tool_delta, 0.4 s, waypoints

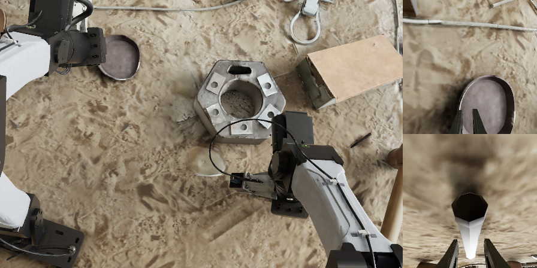R 284 838 145, 33 94 -4, 18 -2 98, 32. L -108 822 436, 36 82 44, 92 -38 -5, 13. Camera 851, 12 95 30, 99 -12 0

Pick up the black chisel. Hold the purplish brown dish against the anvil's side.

R501500504500500500499 L492491505502498501499
